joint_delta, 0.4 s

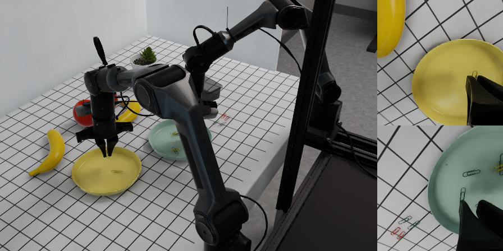R joints 43 114 -79 -3 55 -87, 287 -30 43, 1 0 -100, 74 68 1, 20. L joints -16 118 -89 3 62 18, 410 196 51, 8 -2 -100, -56 -83 -3, 7. Camera -249 799 776, 44 -67 -59, -83 -55 1

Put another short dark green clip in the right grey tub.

R499529520499450488501 L500500500500500500493
